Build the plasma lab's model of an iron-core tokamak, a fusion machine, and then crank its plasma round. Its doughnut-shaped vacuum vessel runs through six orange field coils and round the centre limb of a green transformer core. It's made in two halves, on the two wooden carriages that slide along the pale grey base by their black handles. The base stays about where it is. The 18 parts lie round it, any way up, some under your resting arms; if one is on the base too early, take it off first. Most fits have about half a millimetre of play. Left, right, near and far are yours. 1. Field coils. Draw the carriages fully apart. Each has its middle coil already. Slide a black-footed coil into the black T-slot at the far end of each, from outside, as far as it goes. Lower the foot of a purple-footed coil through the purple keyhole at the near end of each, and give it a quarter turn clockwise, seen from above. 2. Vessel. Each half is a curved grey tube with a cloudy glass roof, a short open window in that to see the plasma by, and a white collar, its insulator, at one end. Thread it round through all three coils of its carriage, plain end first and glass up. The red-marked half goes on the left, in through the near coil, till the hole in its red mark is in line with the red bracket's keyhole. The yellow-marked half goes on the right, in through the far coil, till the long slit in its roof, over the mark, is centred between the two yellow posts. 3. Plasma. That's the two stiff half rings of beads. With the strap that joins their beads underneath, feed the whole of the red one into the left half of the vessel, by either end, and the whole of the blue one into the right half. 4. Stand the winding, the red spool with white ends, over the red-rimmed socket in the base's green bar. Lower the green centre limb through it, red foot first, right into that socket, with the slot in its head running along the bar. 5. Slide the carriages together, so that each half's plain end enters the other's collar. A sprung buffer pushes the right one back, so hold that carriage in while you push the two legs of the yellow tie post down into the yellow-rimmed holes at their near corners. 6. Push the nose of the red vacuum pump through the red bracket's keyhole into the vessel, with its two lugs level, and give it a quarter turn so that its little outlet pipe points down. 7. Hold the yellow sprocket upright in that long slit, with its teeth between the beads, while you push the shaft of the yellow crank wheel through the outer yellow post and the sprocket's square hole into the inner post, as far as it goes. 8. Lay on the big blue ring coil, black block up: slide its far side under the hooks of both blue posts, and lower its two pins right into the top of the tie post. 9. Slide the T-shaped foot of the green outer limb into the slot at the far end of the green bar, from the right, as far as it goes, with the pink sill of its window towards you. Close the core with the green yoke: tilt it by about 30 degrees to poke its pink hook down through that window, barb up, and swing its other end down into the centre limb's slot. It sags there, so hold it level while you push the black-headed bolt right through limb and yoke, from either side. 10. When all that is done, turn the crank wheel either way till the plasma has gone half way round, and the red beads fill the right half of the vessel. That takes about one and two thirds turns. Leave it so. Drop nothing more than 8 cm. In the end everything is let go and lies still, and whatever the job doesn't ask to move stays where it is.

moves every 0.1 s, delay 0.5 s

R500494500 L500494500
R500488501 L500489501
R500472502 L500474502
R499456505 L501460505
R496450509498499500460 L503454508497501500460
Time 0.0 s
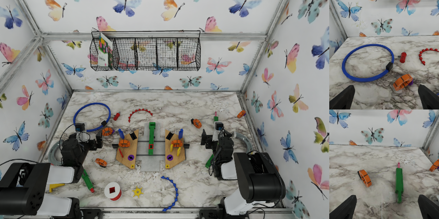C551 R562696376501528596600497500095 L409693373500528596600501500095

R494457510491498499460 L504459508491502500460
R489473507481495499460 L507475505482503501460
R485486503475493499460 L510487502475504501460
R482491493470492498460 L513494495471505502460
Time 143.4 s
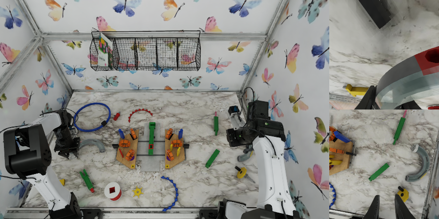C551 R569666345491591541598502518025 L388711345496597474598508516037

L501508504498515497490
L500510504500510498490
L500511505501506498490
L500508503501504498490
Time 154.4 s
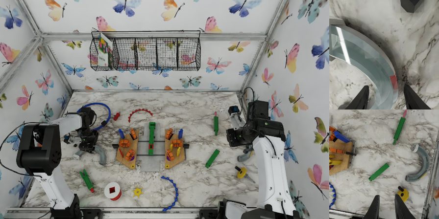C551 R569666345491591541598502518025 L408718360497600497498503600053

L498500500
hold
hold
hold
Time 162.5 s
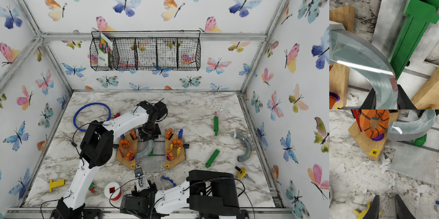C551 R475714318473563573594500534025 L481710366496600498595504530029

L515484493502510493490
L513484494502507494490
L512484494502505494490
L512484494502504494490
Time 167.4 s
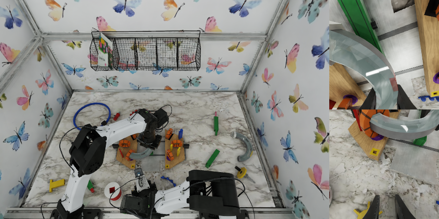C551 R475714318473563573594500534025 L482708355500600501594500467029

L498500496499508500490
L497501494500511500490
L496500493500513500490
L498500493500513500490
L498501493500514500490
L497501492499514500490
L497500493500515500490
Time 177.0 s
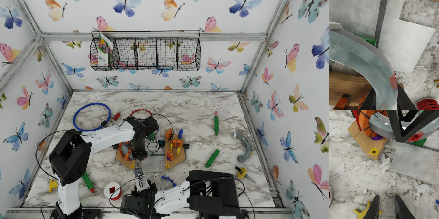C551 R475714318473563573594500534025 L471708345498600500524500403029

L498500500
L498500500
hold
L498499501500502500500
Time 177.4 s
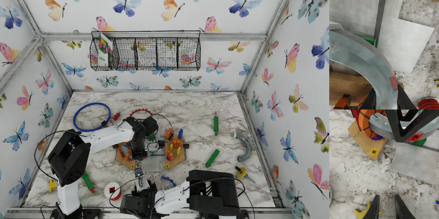C551 R475714318473563573594500534025 L470708345499600500523501403029

L498498501
L497498501500504500500
L497498500500506500500
L495498499501510500500
L493498499501511500500
L495498500501508500500
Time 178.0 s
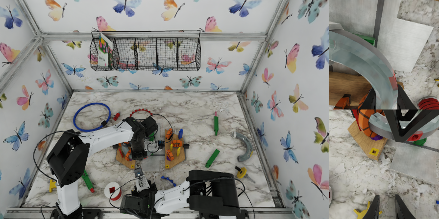C551 R475714318473563573594500534025 L470708345499600500521501402029

L497499500500505500500
hold
hold
L501498500500497499500
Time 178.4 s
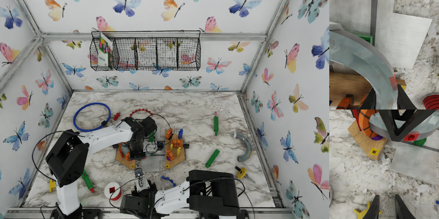C551 R475714318473563573594500534025 L468707345499600501511501401030

L502498500500496499500
L502498500500496499500
L502498500500496499500
L502498500500497499500
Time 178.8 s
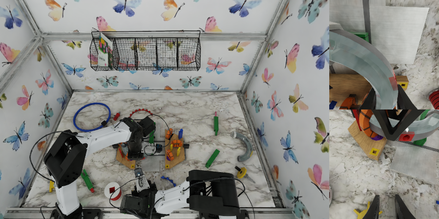C551 R475714318473563573594500534025 L467708345498600501504501400030

L501499500500497499500
L501498500
hold
hold
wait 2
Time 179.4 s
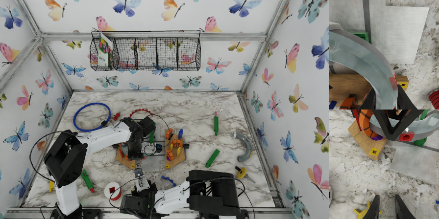C551 R475714318473563573594500534025 L467708345498600501504501400030

hold
hold
L500499500500501500522
L499500500500501500522
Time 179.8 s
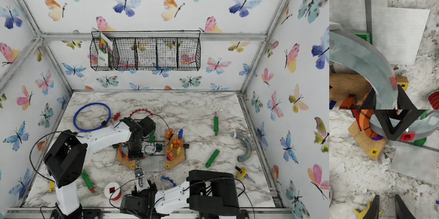C551 R475714318473563573594500534025 L468708345498600501506501400030

L499500500500501500513
L498502500
L498503500
L498503500
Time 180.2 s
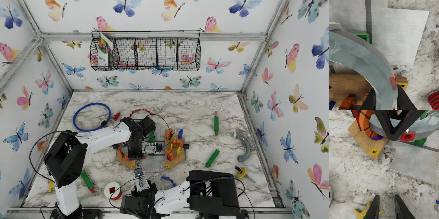C551 R475714318473563573594500534025 L468707345499600501507501400034

L499503499
L499503499
L499503499
L499503499
L499503499
L499502500
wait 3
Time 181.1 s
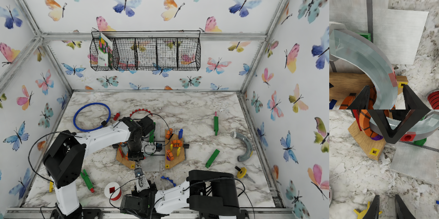C551 R475714318473563573594500534025 L468707345499600501507502400051

L500500500
L500498500
L500492500
L500485500
L502477501500498500500
L503469503501497500500
L506469505501491500508
L506473506500485500508
L508480507499479501500
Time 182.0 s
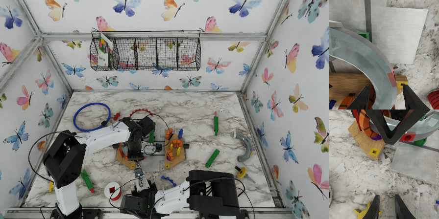C551 R475714318473563573594500534025 L467707344498600500506501400051

L509489508498474502500
L509496508497471503500
L509501508497470503500
L510500507497469503500
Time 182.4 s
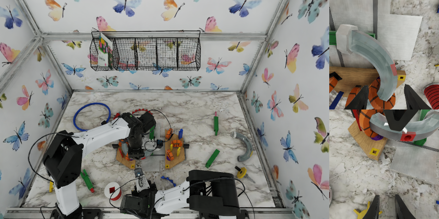C551 R475714318473563573594500534025 L469699347500600502511502401058

L511498509498469502500
L512498509498469502500
L511499508498469503500
L511501507498469503500
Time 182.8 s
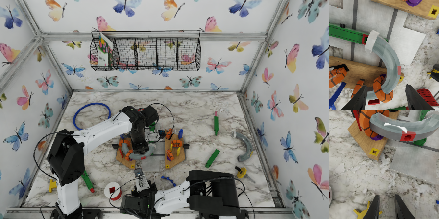C551 R475714318473563573594500534025 L473695350500600502534502406058

L510502506498469503500
L510502505498469503500
L510502505498469503500
L510502505498469503500
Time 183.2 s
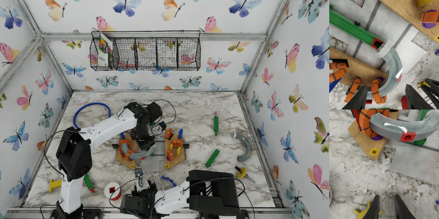C551 R475714318473563573594500534025 L476694354499600502559502419058

L510503505498469503500
L509504504498469503500
L509505504498469504500
L507509502498473504500
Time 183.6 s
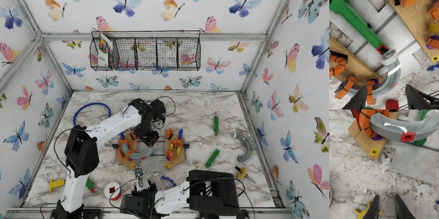C551 R475714318473563573594500534025 L480693356499600501579501439058

L506512501499477504500
L503515498498484504500
L502515498499490503500
L502516498499494503500
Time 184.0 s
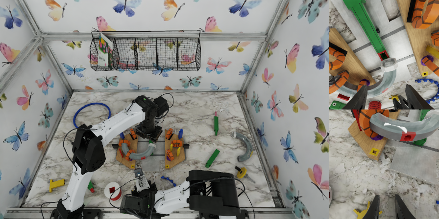C551 R475714318473563573594500534025 L482693359499600500592501461058

L502517498500496503500
L503515498500497502500
L503515499
L504511499
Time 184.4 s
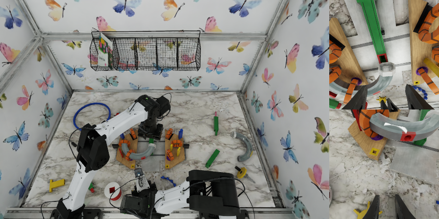C551 R475714318473563573594500534025 L484695360498600498598501482058

L504508499
L503506499
L503506498
L502506497
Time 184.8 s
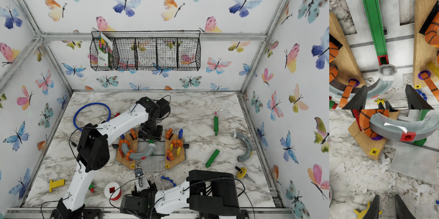C551 R475714318473563573594500534025 L483698359497600497599502484058

L502506497
L502506498
L501504499
L500504501
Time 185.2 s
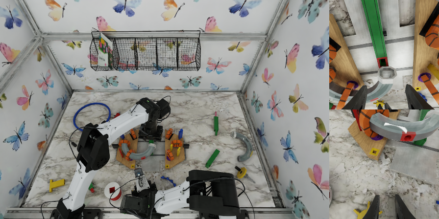C551 R475714318473563573594500534025 L484699360498600498599502485058

L499503502
L499501502
L499499502
L500498501
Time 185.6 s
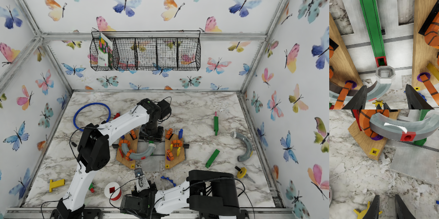C551 R475714318473563573594500534025 L485699359498600497599502485058

L500498501
L500498501
L500498501
L501498501
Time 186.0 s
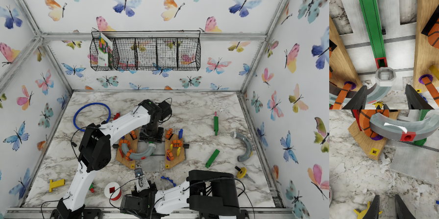C551 R475714318473563573594500534025 L484701359496600497599503485058

L500498500
L500498500
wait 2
L500504500
L500509501
L500514500499499500500
L499516499
L499516499
L499516499
L499515499
L499515499
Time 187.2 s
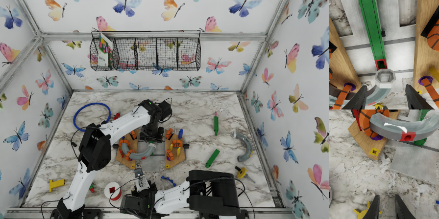C551 R475714318473563573594500534025 L485702359496600498599503485058

L499516498
L499515497
L499512498
L499510498
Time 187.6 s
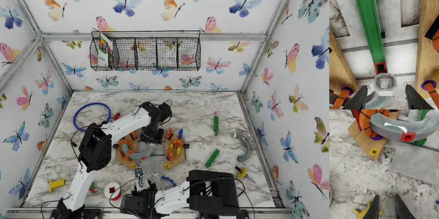C551 R475714318473563573594500534025 L485704359497600498599503485058

L498509498
L498509497
L497509497498499502500
L498507497
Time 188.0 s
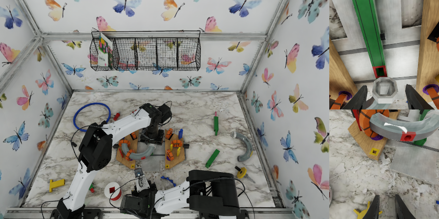C551 R475714318473563573594500534025 L485707360497600498599503485058

L499505498
L499503498
hold
hold
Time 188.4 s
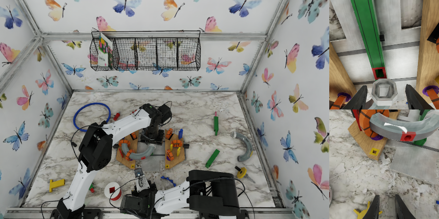C551 R475714318473563573594500534025 L485707359497600498599503486058

hold
L501498501
L501498501
L501498501
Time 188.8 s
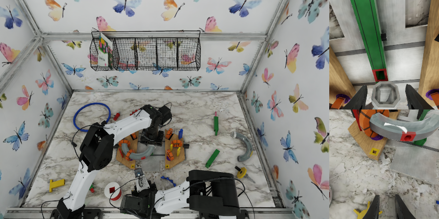C551 R475714318473563573594500534025 L484709359496600497599504486058

L501498501
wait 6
L499500499499500500460
L499500499499500500460
L499500499499500500460
L500500499499500500465
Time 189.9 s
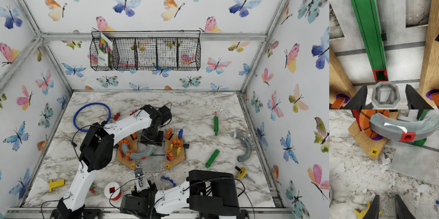C551 R475714318473563573594500534025 L484709359496600497599504486058

L500500499499500500465
L500500499499500500465
hold
hold
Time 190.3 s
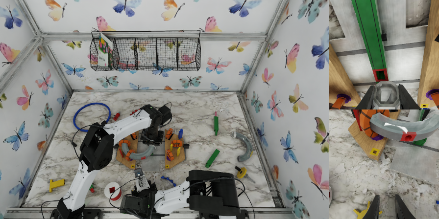C551 R475714318473563573594500534025 L484709359496600497599504486036

hold
hold
L499497498502505498508
L498495496504509495500
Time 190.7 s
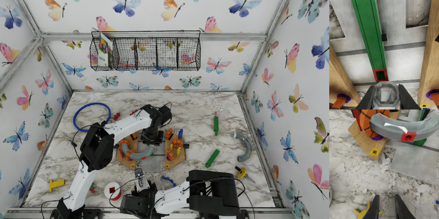C551 R475714318473563573594500534025 L484709359495600497599504486036

L497495493504513496500
L498496492503517496500
L498498493501514499500
L498498493501514499500
L497498492501515499500
L498498493502512499500
L498498494501511499500
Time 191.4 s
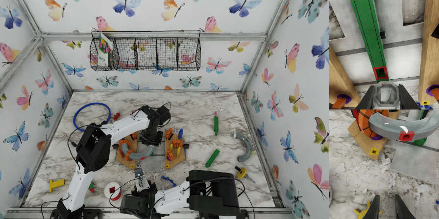C551 R475714318473563573594500534025 L484708358498600499598501479037

L498498496501507499500
L498498497501506499500
L498498498501505499500
L498497498501505499500
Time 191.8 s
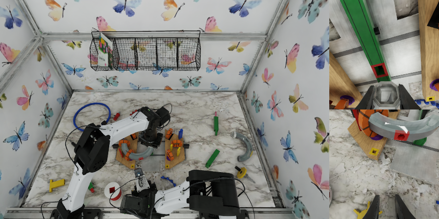C551 R475714318473563573594500534025 L483708357499600499596501471037

L499498498501504500500
L499498499
L499498500
hold
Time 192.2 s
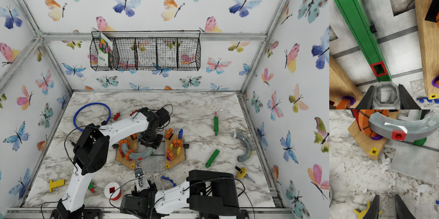C551 R475714318473563573594500534025 L483708356499600499595501468037

L500498501
L500498501
L500498501
L500498501
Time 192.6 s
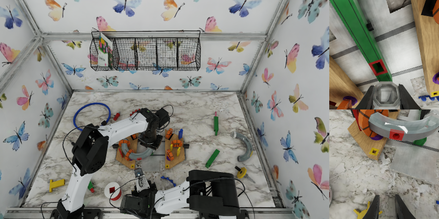C551 R475714318473563573594500534025 L483708355499600499593501464037

L500498501
L500498501
L500498501
hold
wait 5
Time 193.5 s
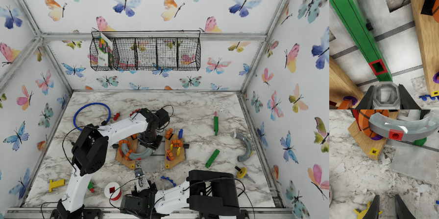C551 R475714318473563573594500534025 L483708355499600500593501463037

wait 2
L499499498500504500500
L498499495500509500500
L497499493500514500500
L496500490500517500500
L495502490500519500500
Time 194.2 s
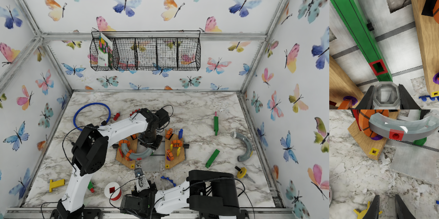C551 R475714318473563573594500534025 L483708356499600500593501464037

L494503490500520500500
L494504490500520501500
L493504490500520501500
L493505490499520501500
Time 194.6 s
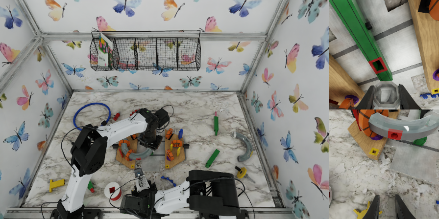C551 R475714318473563573594500534025 L483707355499600500591501460036

L492505491499520501500
L492505491499520501500
L491505490499523502500
L493505492499518501500
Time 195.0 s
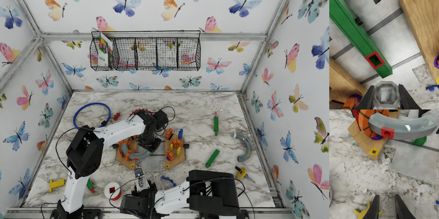C551 R475714318473563573594500534025 L481707352500600501583500445036

L494505495499513501500
L496505497499508501500
L497505498499506500500
L498505498500505500500
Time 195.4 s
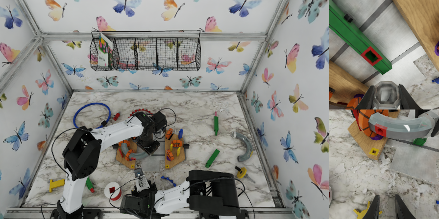C551 R475714318473563573594500534025 L480707350500600501575500434036

L498505498500504500500
L499504499499503500500
L499504500
L500504499
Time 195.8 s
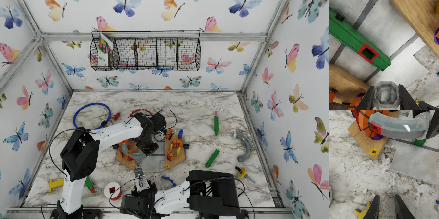C551 R475714318473563573594500534025 L479707349500600501569501427036

L501503499
L502503499
L501503500
L501503500
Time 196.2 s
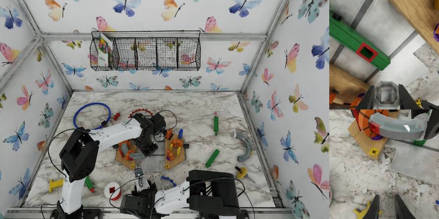C551 R475714318473563573594500534025 L478707349500600501566501425036

L501503500
L501503500
L501503500
L501503500
L501503500
L501503500
L501502500
L501502500
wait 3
L499500499500504500500
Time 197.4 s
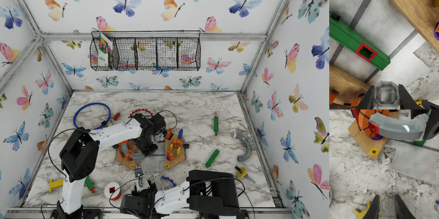C551 R475714318473563573594500534025 L478707349499600501565501424036

L497500498500507500500
L496499497500509500500
L495499496500511500500
L494497495501512500500
L493497494501513499500
L492498493500515500500
